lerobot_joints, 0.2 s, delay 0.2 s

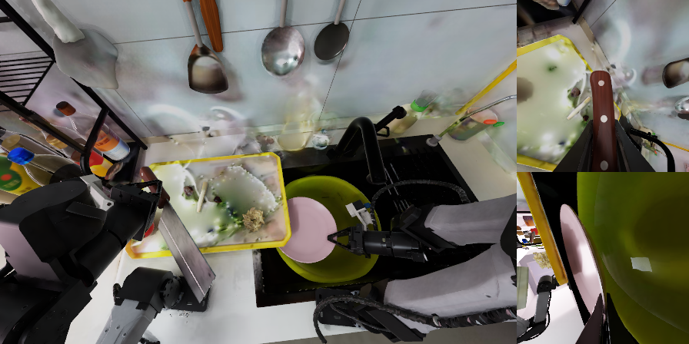R joints -36 110 30 -45 -47 -40, 159 -193 -24, 11 82 -57, -13 -55 -82, 5. L joints -3 24 38 -50 -5 -67, 199 233 195, 81 4 -59, 55 -42 72, 27. Camera 66 -9 551, 46 7 -88, 7 -100 -4
{"right_j1.pos": -35.6, "right_j2.pos": 109.8, "right_j3.pos": 30.5, "right_j4.pos": -44.8, "right_j5.pos": -46.7, "right_j6.pos": -39.9, "right_grip.pos": 5, "left_j1.pos": -3.5, "left_j2.pos": 24.3, "left_j3.pos": 37.8, "left_j4.pos": -49.6, "left_j5.pos": -5.0, "left_j6.pos": -66.9, "left_grip.pos": 29}

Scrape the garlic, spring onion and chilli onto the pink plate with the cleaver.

{"right_j1.pos": -31.1, "right_j2.pos": 104.9, "right_j3.pos": 24.9, "right_j4.pos": -40.3, "right_j5.pos": -49.4, "right_j6.pos": -30.9, "right_grip.pos": 0, "left_j1.pos": -18.8, "left_j2.pos": 23.8, "left_j3.pos": 28.0, "left_j4.pos": -30.2, "left_j5.pos": -8.1, "left_j6.pos": -72.7, "left_grip.pos": 3}
